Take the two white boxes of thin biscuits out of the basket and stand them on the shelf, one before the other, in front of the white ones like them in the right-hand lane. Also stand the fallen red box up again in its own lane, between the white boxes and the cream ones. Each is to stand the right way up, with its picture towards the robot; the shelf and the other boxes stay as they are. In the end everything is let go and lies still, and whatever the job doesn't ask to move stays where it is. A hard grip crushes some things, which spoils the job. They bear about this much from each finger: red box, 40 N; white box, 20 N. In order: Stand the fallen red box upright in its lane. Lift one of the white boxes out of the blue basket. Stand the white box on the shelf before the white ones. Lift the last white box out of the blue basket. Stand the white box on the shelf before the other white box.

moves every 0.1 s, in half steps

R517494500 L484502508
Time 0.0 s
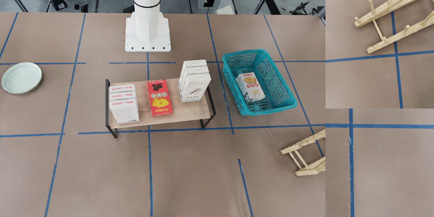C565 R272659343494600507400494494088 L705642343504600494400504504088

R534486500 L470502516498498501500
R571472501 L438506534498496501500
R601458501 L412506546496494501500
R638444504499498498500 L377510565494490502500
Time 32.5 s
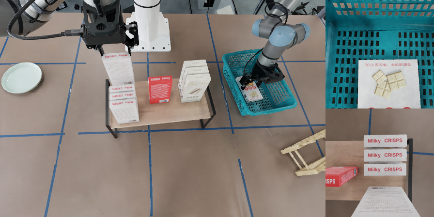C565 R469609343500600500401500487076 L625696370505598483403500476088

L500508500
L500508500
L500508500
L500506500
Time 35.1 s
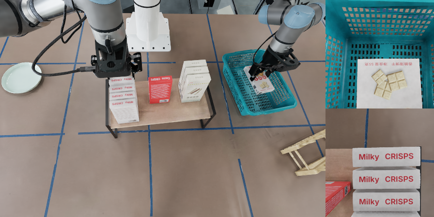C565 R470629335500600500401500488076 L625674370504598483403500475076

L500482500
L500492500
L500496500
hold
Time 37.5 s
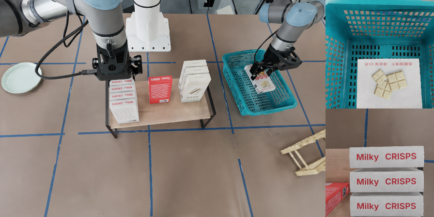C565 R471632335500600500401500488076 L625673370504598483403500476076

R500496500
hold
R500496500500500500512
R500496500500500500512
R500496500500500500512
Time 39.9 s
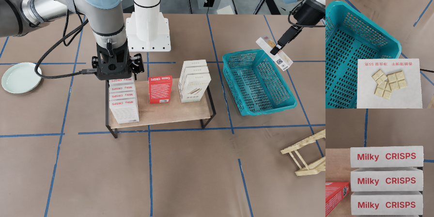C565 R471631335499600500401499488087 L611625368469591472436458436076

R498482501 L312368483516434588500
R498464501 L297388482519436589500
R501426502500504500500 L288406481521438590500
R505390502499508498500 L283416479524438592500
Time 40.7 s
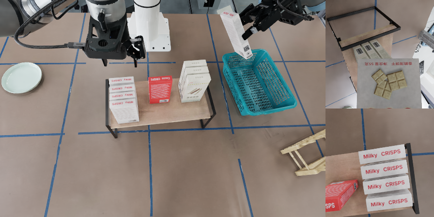C565 R473612337500600500400500506087 L560603362430557456516452414076

R567364558499610498500 L274458467529456589500
R577360567499620498500 L275470463532462586500
R585352573500620500500 L288486460530472579500
R590344580500618500500 L304496461529478572500
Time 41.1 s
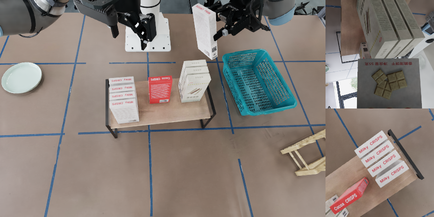C565 R482595345500600500415500552087 L533599357422536449544473414076

R608360577500600500500 L333502465524484559500
R626378574500584500500 L360504469520488548500
R642416566500560500500 L393504476516492537500
R652446558500540500500 L416504480513494529500
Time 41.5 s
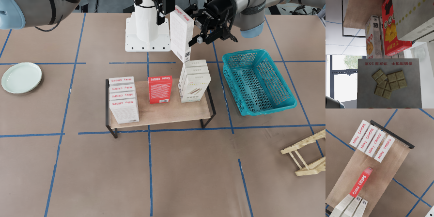C565 R496581353500600500439500579087 L515599353418523447553492415076

R640472548500524500500 L437504485510496522500
R625486538500512500500 L451504489508498516500
R603494530500506500500 L467502493504498511500
R583498522 L482502496503500507500
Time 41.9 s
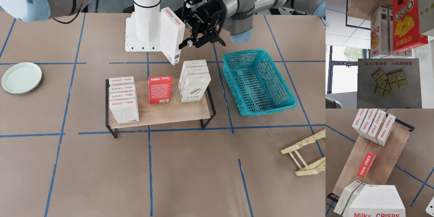C565 R512578358499600500446500584087 L509600352417519447554499416076

R564498517 L490500497
R550500513 L496500500
R534498511
R522498507
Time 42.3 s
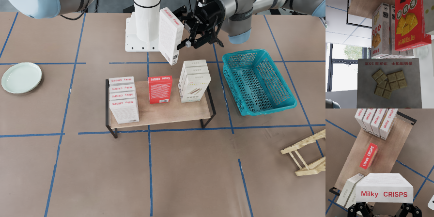C565 R518579359499600500446500584087 L508600351417518447554500416076

R513498506
R506498504
R503498503
R503498501
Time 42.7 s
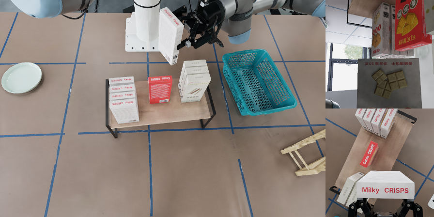C565 R519578360500600500446500584087 L508600351417517447554500416076

R501498502
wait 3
R486506490499502498500
R471512481
R462520474
R456526467500504500500
R459526471
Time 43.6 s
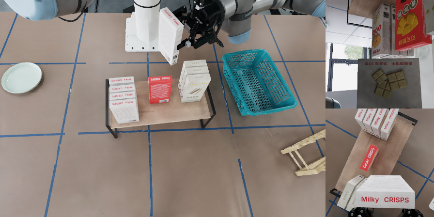C565 R516580358500600500446500584087 L508600351417518447554500416076

R465526475
R474520482
R482514487
R488508492
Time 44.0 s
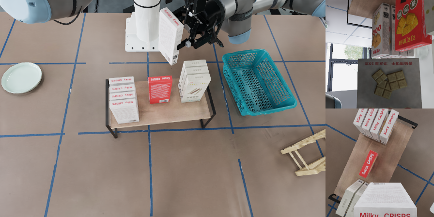C565 R512582355500600500447500585087 L508600351417518447554500416076

R493504494
R496504495
R497502497
hold
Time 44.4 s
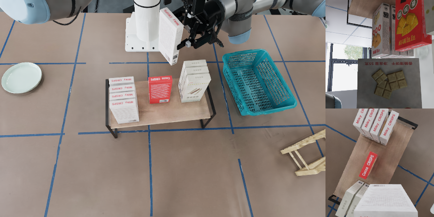C565 R512583355500600500447500585087 L508600351417518447554500416076

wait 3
R500502500
R500504500
R500506500
R501506502
R503506501
R503508501
R503508501
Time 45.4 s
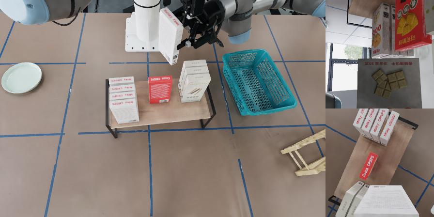C565 R512583355500600500447500585087 L508600351417518447554500416076

R501510502
R501510502
R501510502
R501510502
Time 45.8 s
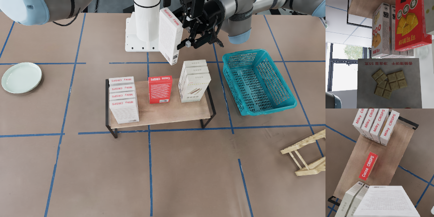C565 R512584354500600500447500585087 L508600351417517447554500416076

R501510504
R501510504
R501510504
R501510502
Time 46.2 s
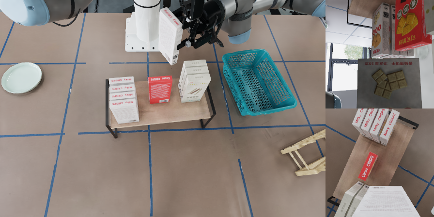C565 R512586355500600500447500585087 L508600351417517447554500416076

R501508502
R503506501
R503504501
hold
hold
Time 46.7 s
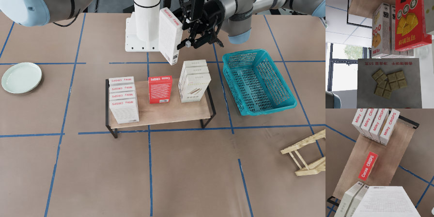C565 R512586355500600500447500585087 L508600351417517447554500416076

R501500502500500500488
R501500502500500500488
R500498500500500500488
hold
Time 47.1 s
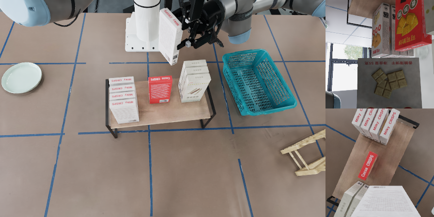C565 R512586355500600500447500585078 L508600351417518447554500416076

hold
hold
hold
L500500500500500500512
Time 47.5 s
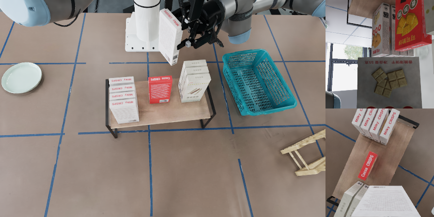C565 R512586355500600500447500585076 L508600351417518447554500416076

L500498500500500500512
L500498500500500500512
L500498500500500500512
R486496490500498500500 L514496508500500500505
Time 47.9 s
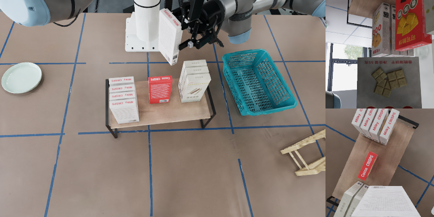C565 R512586355500600500447500585076 L508600352417517447554500416088

R469496480500494500500 L525496516
R435494464500484500500 L551492532
R404494450500474500500 L573488545
R382496453500452500500 L596472562
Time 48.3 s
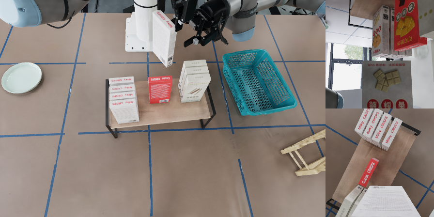C565 R505585351500600500442500582076 L513599355417517447554500416088

R365498459500434500500 L615458572
R361502477500410500500 L613446573
R361506494500392500500 L608438571
R365510506500382500500 L591442560
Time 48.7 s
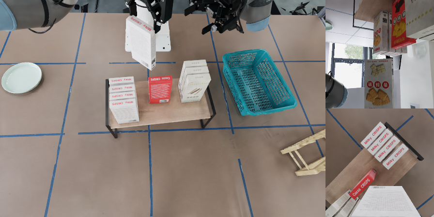C565 R489585348500600500418500557076 L526593363417517447554500416088

R369510515500376500500 L577446550
R382526516500384500500 L562456539
R393540517500394500500 L550464530
R418574514500416500500 L533476520
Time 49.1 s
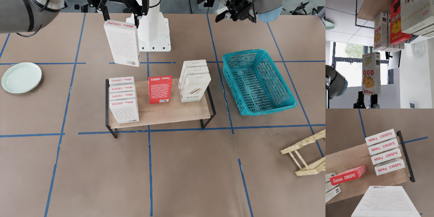C565 R475588349500600500401500512076 L534587368417517447554500416088

R440604510500436500500 L521484511
R462612506500458500500 L511492507
R479614506502474499500 L506496504
R489598504502484499500 L503498501
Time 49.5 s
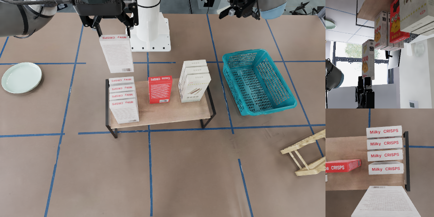C565 R469600350500600500400500491076 L536586370417517447554500416088

R495582504500490500500
R497558503
R499538503
R499522503
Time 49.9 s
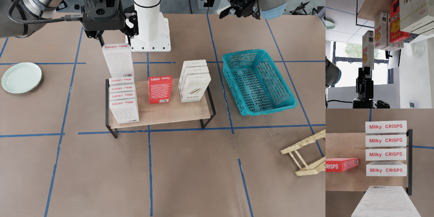C565 R469607350500600500401500488076 L536586370417517447554500416088

R499512503
R499508503
R499504503
hold
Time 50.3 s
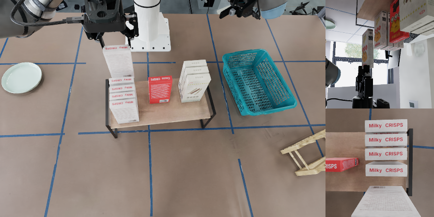C565 R469608350500600500401500488076 L536586370417517447554500416088

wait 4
R500516496
R502532489
R503560480
R504584471
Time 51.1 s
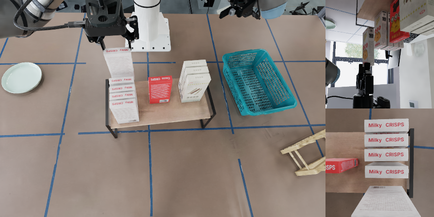C565 R469612349501600500401501487076 L536586370417517447554500416088

R503592469
R503592469
R503580473
R502570476
